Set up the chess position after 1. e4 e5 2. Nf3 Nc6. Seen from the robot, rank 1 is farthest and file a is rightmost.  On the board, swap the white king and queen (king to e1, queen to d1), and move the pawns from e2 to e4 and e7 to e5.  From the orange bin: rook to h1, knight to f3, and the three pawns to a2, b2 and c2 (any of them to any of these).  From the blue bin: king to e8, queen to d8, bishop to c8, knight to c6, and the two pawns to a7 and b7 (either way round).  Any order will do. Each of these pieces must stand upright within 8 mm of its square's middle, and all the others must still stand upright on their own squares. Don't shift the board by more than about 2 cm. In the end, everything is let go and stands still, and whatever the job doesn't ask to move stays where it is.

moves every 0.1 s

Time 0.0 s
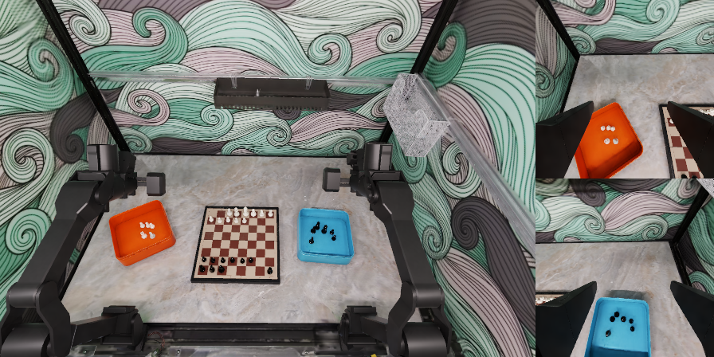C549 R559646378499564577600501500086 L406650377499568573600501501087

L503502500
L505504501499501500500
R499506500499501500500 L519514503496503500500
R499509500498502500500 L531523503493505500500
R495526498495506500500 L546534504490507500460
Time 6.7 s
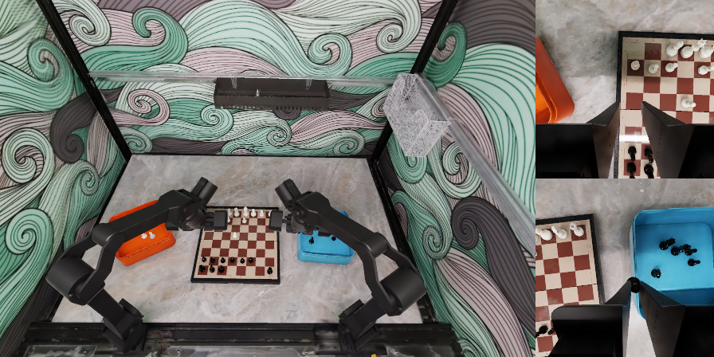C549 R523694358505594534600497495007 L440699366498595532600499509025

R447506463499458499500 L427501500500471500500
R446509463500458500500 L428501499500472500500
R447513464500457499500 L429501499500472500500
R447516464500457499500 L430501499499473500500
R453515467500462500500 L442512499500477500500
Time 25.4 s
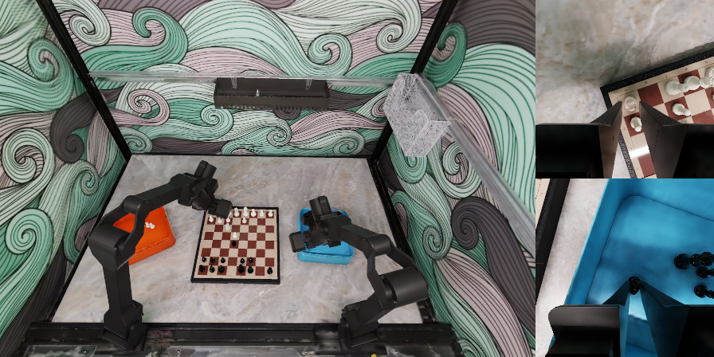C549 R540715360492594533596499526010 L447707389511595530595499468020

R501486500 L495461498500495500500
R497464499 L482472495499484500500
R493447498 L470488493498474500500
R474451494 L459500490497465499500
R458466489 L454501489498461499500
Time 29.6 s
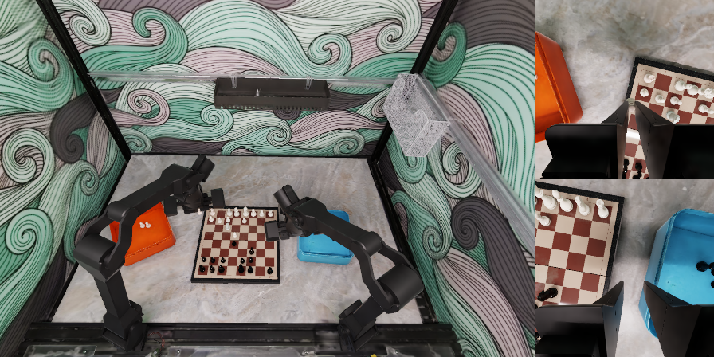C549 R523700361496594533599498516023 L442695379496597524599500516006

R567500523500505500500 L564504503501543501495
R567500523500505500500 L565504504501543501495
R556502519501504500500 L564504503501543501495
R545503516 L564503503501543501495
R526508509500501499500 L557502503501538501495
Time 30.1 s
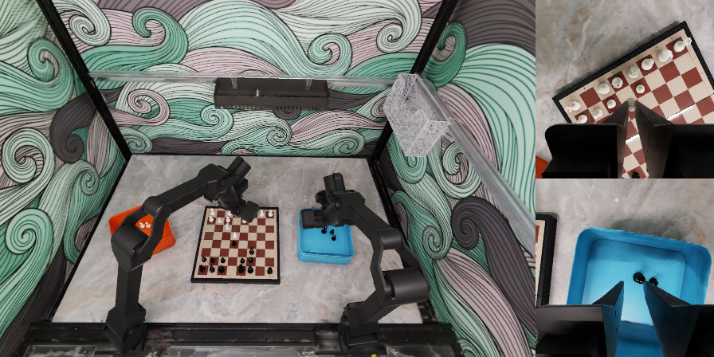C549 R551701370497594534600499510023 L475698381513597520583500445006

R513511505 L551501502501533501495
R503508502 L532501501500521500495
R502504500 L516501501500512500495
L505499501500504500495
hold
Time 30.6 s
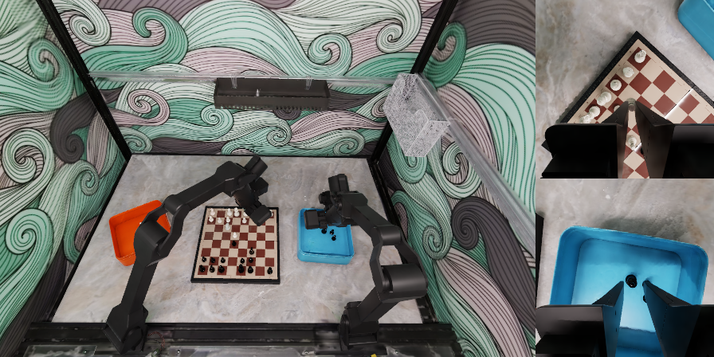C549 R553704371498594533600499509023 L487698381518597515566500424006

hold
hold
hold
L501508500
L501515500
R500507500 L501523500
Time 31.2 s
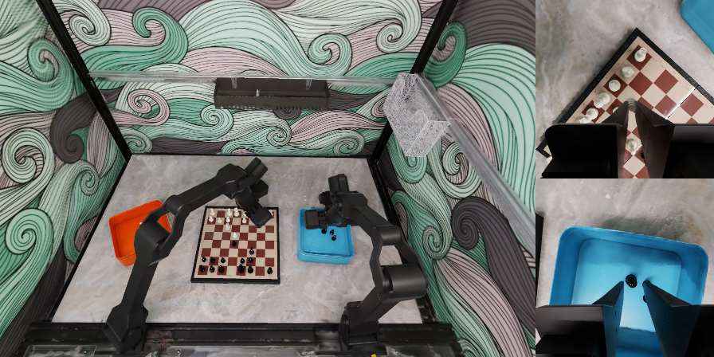C549 R553704371498594534600499509023 L488702381518597515565500424006

R501514501 L501527501
R500520500 L500525501
R500521500 L500520501
R500515500 L500512500
R500508500 L500506500
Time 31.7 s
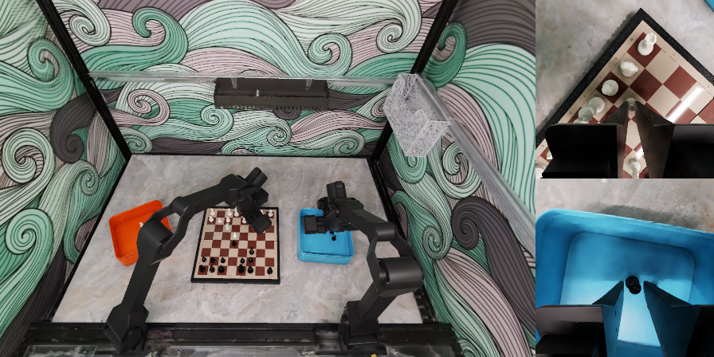C549 R553712371498594534600499509023 L488712381518597515565500424006

R500503500500500501484 L500502500500500500514
R500502500500500501484 L500502499500500500513
R500500500500501500493 L500501499500500500512
hold
R497493499500499500500 L499491500
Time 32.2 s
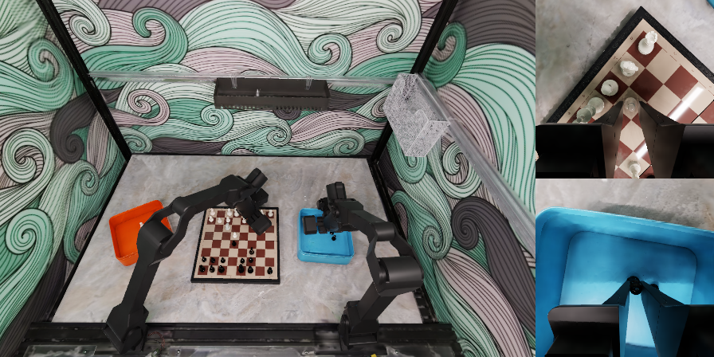C549 R553712371497594534600499509010 L488712381518597515565500424017

R493486496500496500500 L499483500
R476465489500488500504 L496472500501498499500
R460449482500481500500 L493466499500495499500
R443456474500473500500 L478477499500485499500
R433472468500468500500 L465492499500476499500
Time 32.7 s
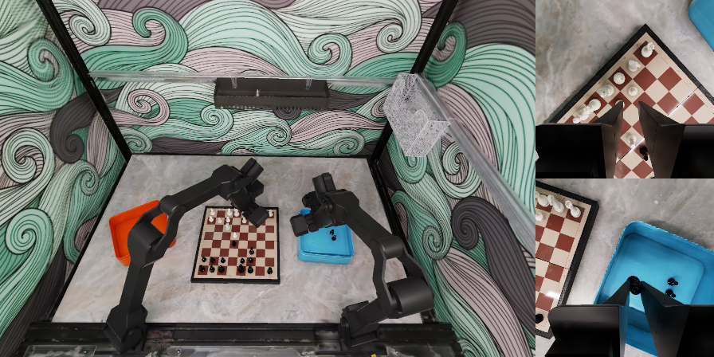C549 R535695363488594531592499539010 L482700380517597518575499434017

R428488467500466500500 L451502499500467499500
R429495467500466500500 L444501499500462499500
R429500467500466500500 L440501498501460499500
R428499466500465500500 L440501498501459499500
R429499467501466500500 L440501498501459499500
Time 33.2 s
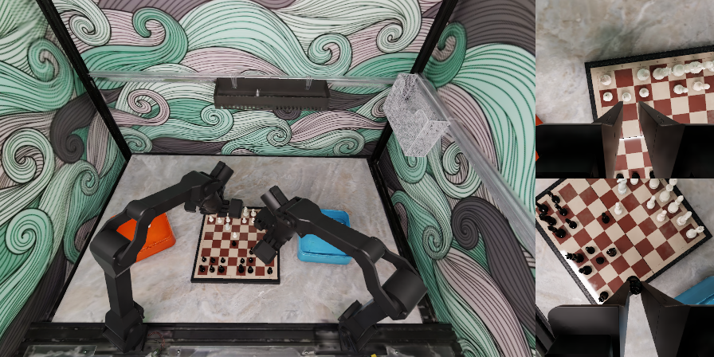C549 R499693347472594519554499584010 L452701380502596527600500494017

R429499467501466500500 L440501498501459499500
R435502469500469500500 L440501497501460500500
R441504473500472500500 L441501497501460500500
R461507482500481500500 L439500497501459500500
R476508489500488500500 L439500496501459500500
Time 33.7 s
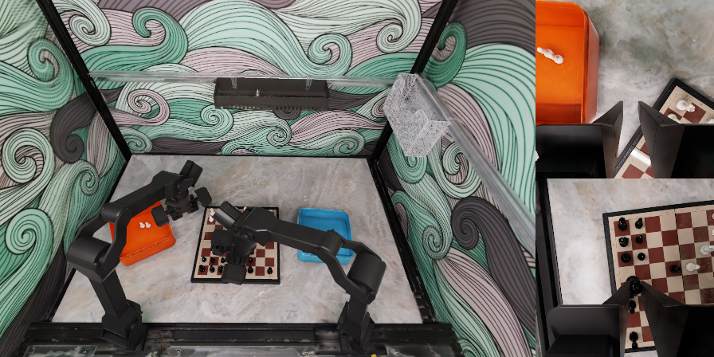C549 R471696334467594504511500599010 L421700378482596523580500560017

R490505495500495500500 L440500496501460500500
R496502499 L440500496501460500500
L440501496501460500500
L440502496500460501500
L448513496500464501500
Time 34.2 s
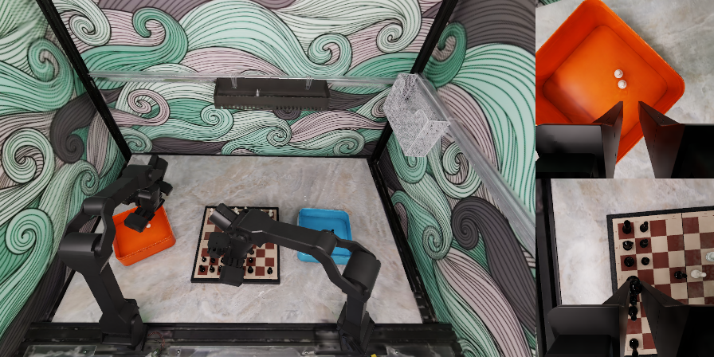C549 R470697333467594503508500600010 L391701374469595507522501597017

L455523498500469501500
L473524499500481500500
L486517500500491500500
L496508500
L498503500
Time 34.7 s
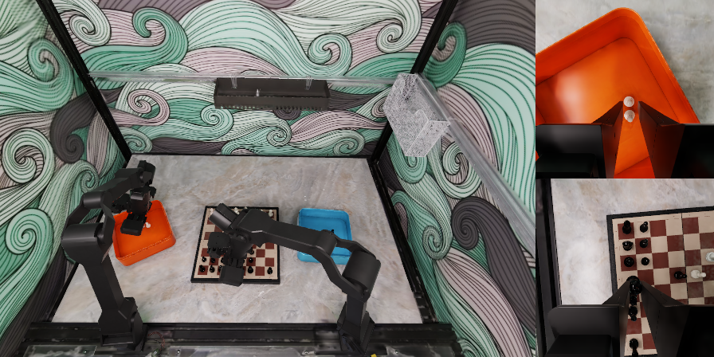C549 R470697333467594503508500600010 L381709373468595499499501600017

hold
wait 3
R500507499 L500505500
R500513500 L499510499
R500521500 L499513499
R500525500 L500514500
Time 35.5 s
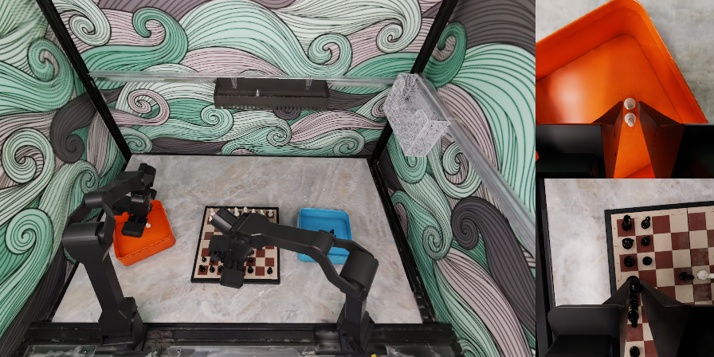C549 R470702333466594503508500600010 L381713373467595499498501600017

R500523500 L501510500
R500519500 L500506500
R500511501 L500502500500500500483
R501506500 L500501500500500500483
R501503500500500500514 L500500500500500500494
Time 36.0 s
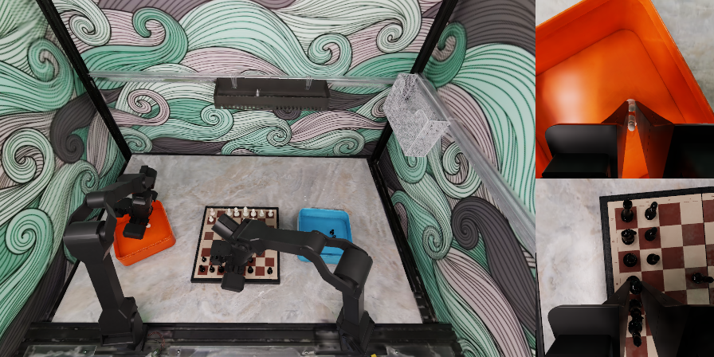C549 R470709333466594503508500600011 L381715373467595499498501600005

R501502499500500500514 L500501499500500500495
R500501500500500500510 L500493500500500500495
L500485500
R500492500 L503465500501502500495
R501483500 L507451499500503500495
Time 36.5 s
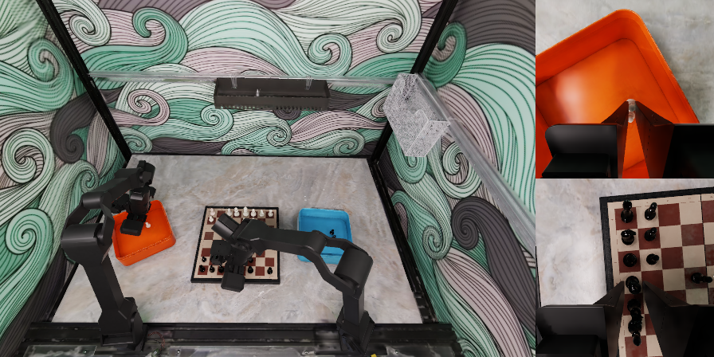C549 R470707333466594503508500600021 L382706373467595500499500600005

R501477500 L524460501500512500495
R502477500 L539477501500519500495
R511486504500506500500 L557493503500528500495
R522496507500511500500 L568498503500533500495
R543502515500520500500 L574501504500537501495
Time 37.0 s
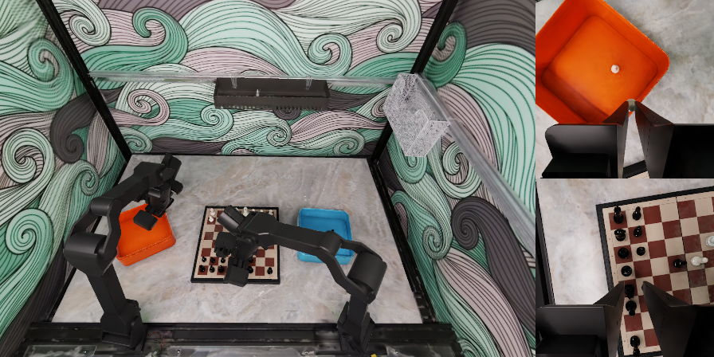C549 R476700335467594507518500598021 L406698376470595512541501591005

R558502520500527500500 L575501504501537501495
R570502524500533500500 L575501503501537500495
R573502524499535500500 L576501503500537500495
R575502525499535500500 L575503504500537501495
R574501525500535500500 L575503504501537500495
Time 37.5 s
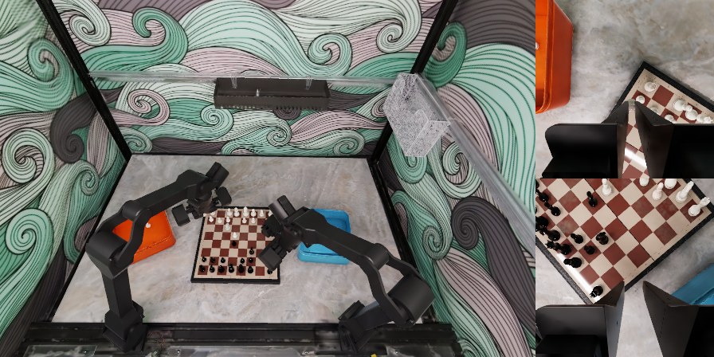C549 R511700348476594524569500572021 L444699379484595528588500548005

R575501525500535500500 L576502503501537500495
R575501524500535500500 L576502503501537500495
R575501524500535500500 L574502503501537501495
R574502524500534500500 L574501502501537500495
R564513521500529500500 L562500502501531501495
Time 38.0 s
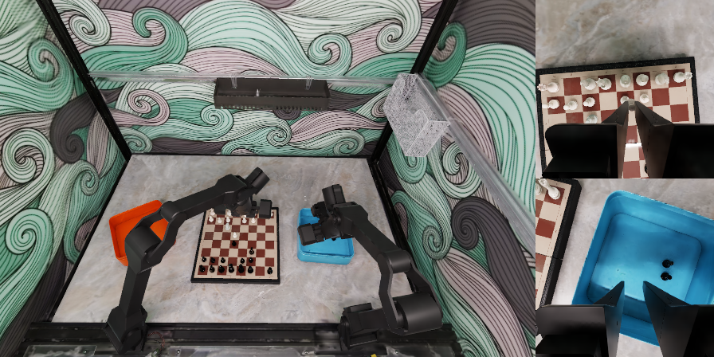C549 R549701360494594533598499520021 L482701381505594533599500487005

R554524518500525500500 L551500501500525500495
R532524510499515500500 L530500501500515500495
R517518505500508500500 L515500501500508500495
R504509502 L505500501
R501503500
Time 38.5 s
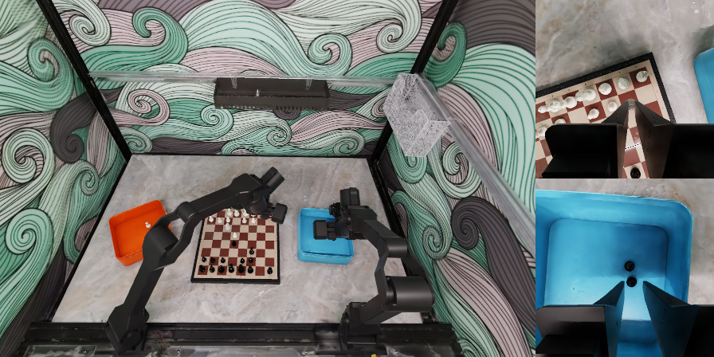C549 R561709364501594534600499501021 L494701381511595530595500468005

hold
hold
L500505500
L500511500
R500505500 L500518500
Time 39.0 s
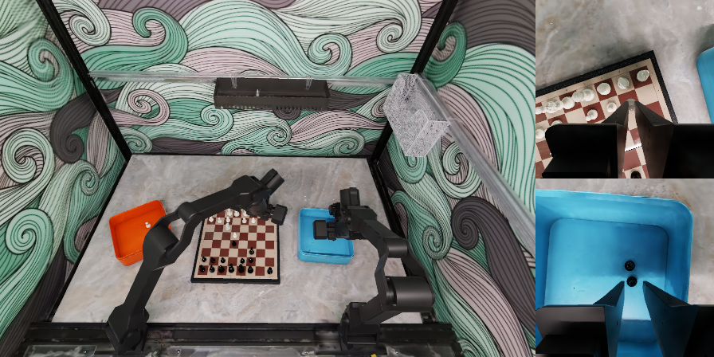C549 R561710363501594534600499501021 L494704381511595530595500467005

R501510501 L500521500
R501513501 L500520500
R500513500 L501516500
R500509500 L501509501
R500506500 L500505500
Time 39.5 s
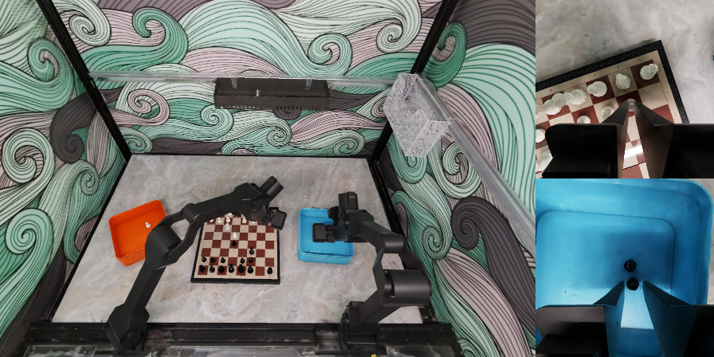C549 R561715364501594534600499501021 L494712381511595530595500467005

R500502500500500501479 L499502500500500500514
R500501500500500501479 L500501500501500500513
R499501500500500500491 L500501500500500500512
R500501500500500500495
R496493498499499500495 L500491500
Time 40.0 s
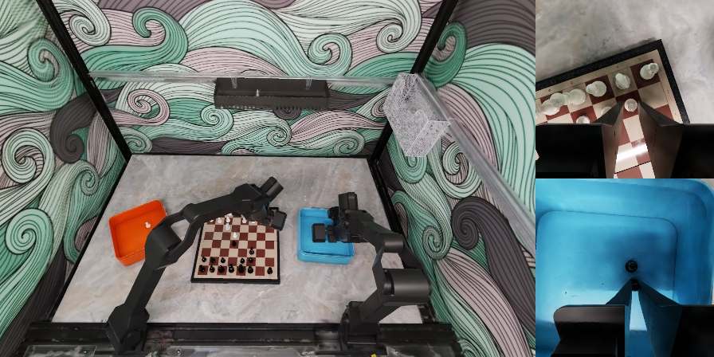C549 R561715364500594534600500501006 L494712381511595530595500467017

R492485497499497500495 L499483499
R475466491500491500495 L495472500501499500500
R459451486501485500495 L492465500
R441460480501478500495 L475477499501496499500
R432478476500475500495 L458493499501494500500
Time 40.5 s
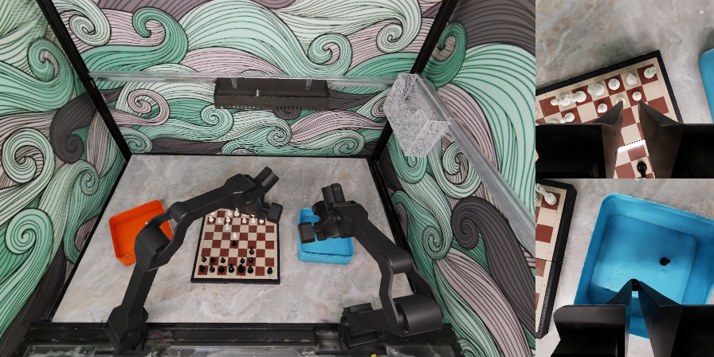C549 R542699357492594533597499525006 L487700381510594532596499471017

R427492475500473500495 L438502499501491500500
R426496474500473500495 L428501498501489500500
R428500474500473500495 L422501497502489500500
R427501474500473501495 L422502497502489500500
R438505479501477501495 L423501497502489500500
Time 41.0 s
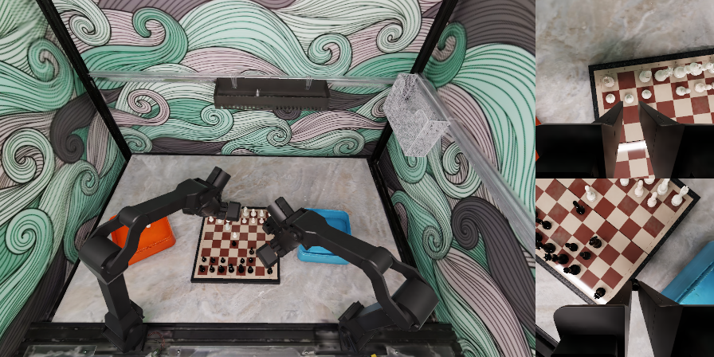C549 R506698344478594525575500566006 L451700380504593536599500489017

R447509482501481500495 L422501497502489500500
R468508489500488500495 L422501496502489500500
R483504495500494501495 L422501496502489500500
R495501500 L422500497501489500500
R498501500 L421500496501489501500
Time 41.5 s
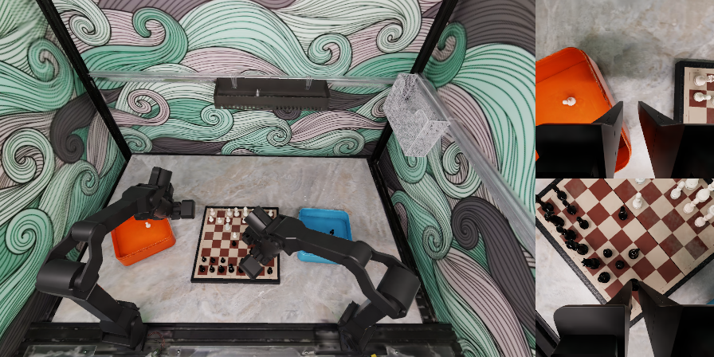C549 R494701341474594522564500577006 L411700378497592538600500508017

L428501496502490501500
L436501497502492501500
L458512499501495500500
L474523499501496500500
L491524500
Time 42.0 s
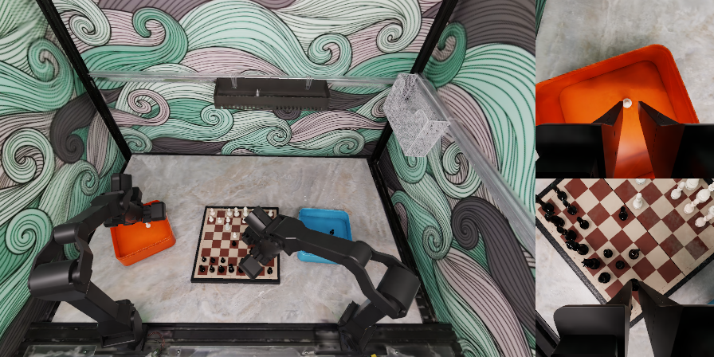C549 R494701341474594522564500577006 L388706377493591540598500519017

L497517500
L500509500
L500503500
hold
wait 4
R500505500 L500505500
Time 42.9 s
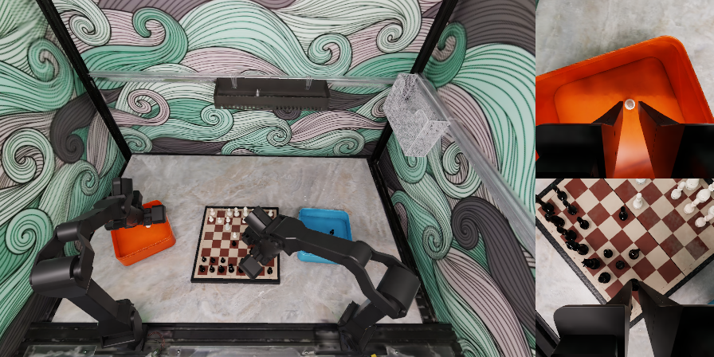C549 R494701341474594522564500577006 L388709377492591540598500520017

R499511499 L500509501
R499518500 L501514500
R500522500 L501514500
R501520501 L500510500
R500517500 L500506500
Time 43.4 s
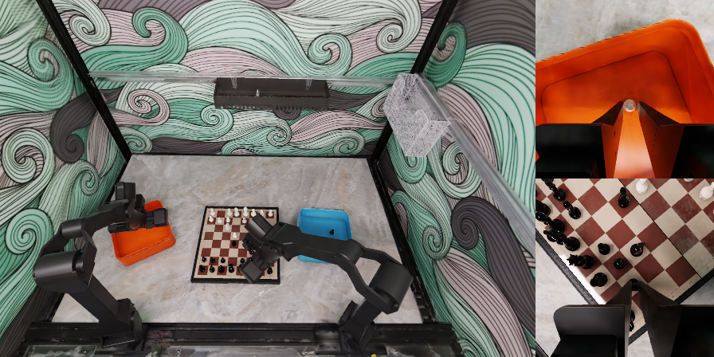C549 R494710340474594522564500577006 L388714377492591540598500519017

R499510500 L500503500499500500483
R499505500 L500501500499500500483
R500501500500500500514 L499500500500500500494
R500501500500500499514 L500500500500500500495
R501501499500500499513 L504494499500501500495
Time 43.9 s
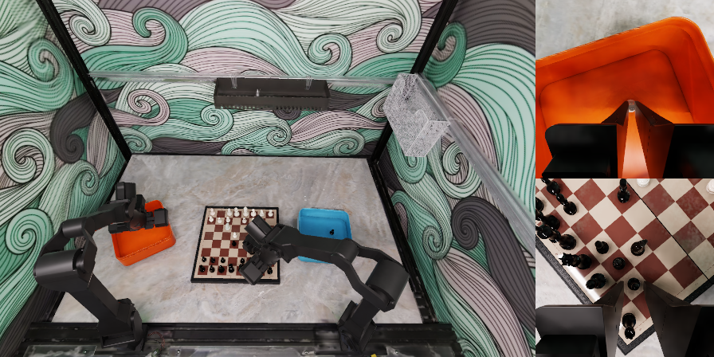C549 R494712340474594522564500577021 L388714377493591540598500519006

R500501500 L507485500
R501492500 L525464500500503499495
R500483500 L540446501500505499495
R504470502 L560448501500508500495
R507462503500502500500 L569460501500509500495
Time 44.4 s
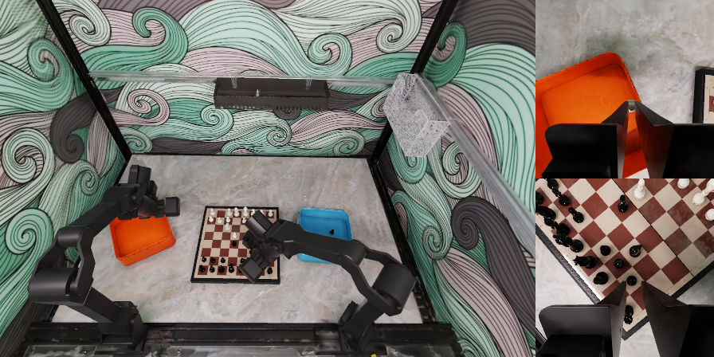C549 R495704341475594522565500576017 L407695378497592540600499510006

R525474511500510500500 L575480502500510500495
R540490518500516500500 L575492503500509499495
R558500526500522500500 L576502502500510500495
R567499530500525500500 L576503502500510500495
R573500532500527500500 L575507503500510500495
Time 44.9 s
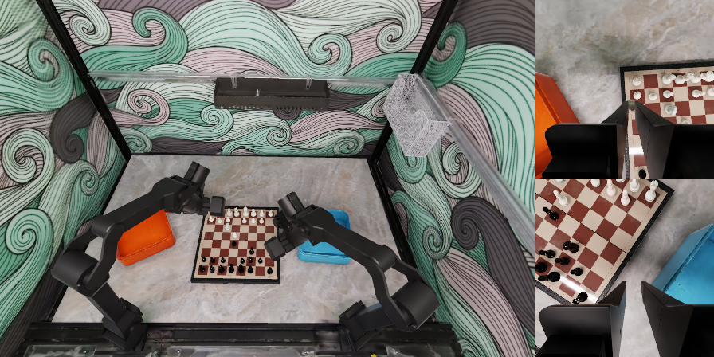C549 R520699352483594529586500551017 L445693379503591540600500492006

R572500531500527500500 L576509503500509499495
R572501531500527500500 L576512502500510499495
R572502532500527500500 L576514503500510500495
R562516528500523500500 L575514503500510500495
R552528524500520500500 L574512503500509500495
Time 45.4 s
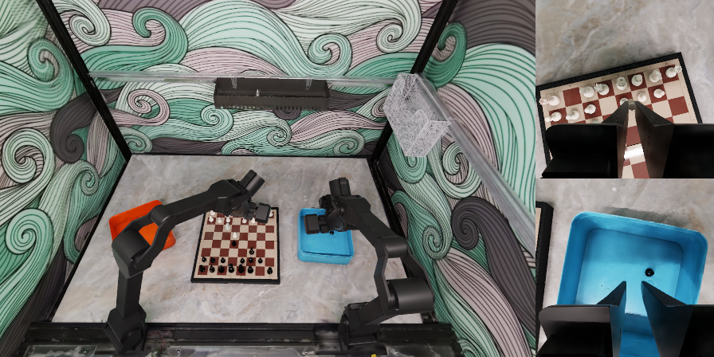C549 R554703367497594534600500509017 L484700380511591539597499475006

R530526514500511500500 L563508502500508500495
R517518507500506500500 L551507502500507500495
R505508503 L530504502500504500495
R501503501 L515502501
L505501501
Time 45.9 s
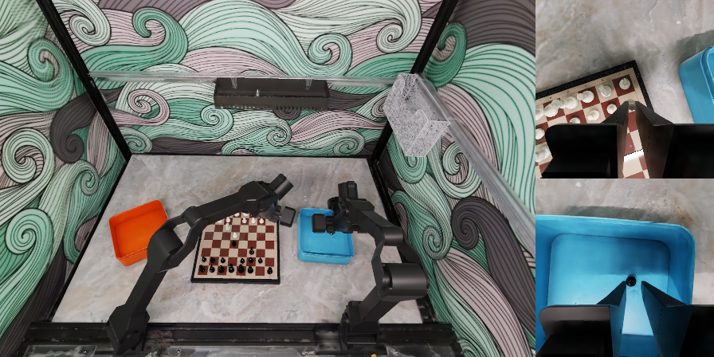C549 R560709369500594534600500500017 L502702381514592538595500467006

hold
hold
hold
hold
L499508500
L500515500
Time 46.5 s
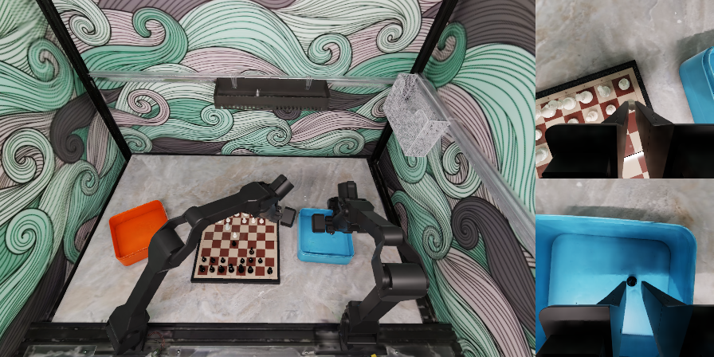C549 R560709369500594534600500500017 L502704381513592538595500468006

L501521500
L501521500
L500516500
L500509500
L500504500500500500514
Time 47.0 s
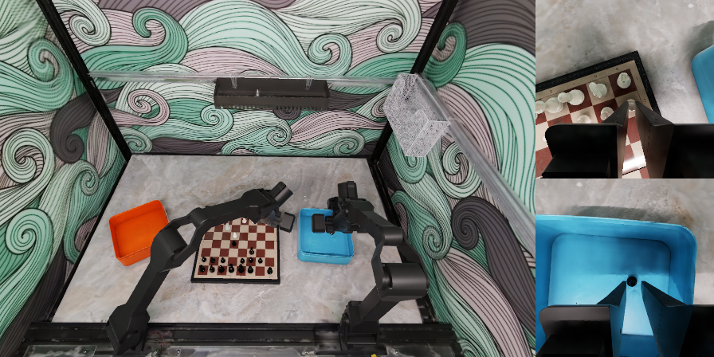C549 R560709369500594534600500500017 L502711381513591538595500468006

L500502500500500500513
L499501500500500500512
L500500500
L500493499
L499483500
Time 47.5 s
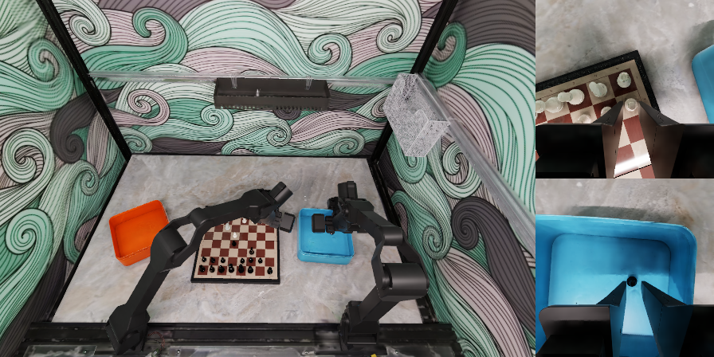C549 R560709369500594534600500500017 L502710381513592538595500468017

L497470500500502500506
L495461500500505500506
L485473503500514501500
L476489506499522501500
L465501509499531503500
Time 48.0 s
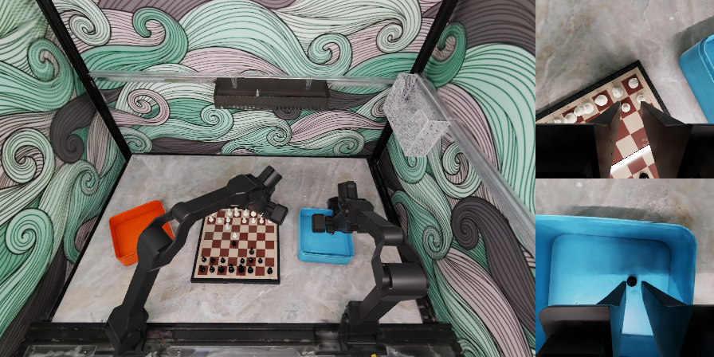C549 R560709369500594534600500500017 L495699383521592533585500448023

L459501510499536504500
L456501511499538504500
L457501511499538504500
L463504508499533504500
L468505507500529504500
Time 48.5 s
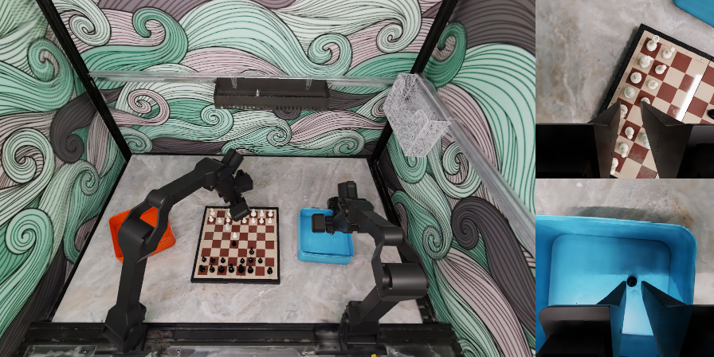C549 R560709369500594534600500500017 L476699387531594513539499408023

L481505504500517502500
L491503502500509501500
L498501500
hold
hold
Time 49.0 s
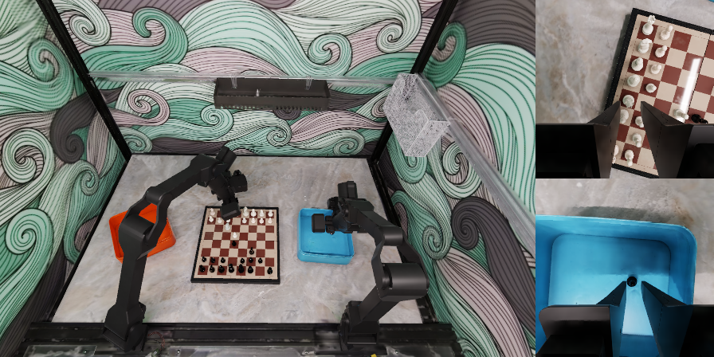C549 R560709369500594534600500500017 L473700388531595508527499404023

hold
hold
R500505500 L500508500
R500509501 L501515501
R500513501 L501522501
R500514500 L501522501
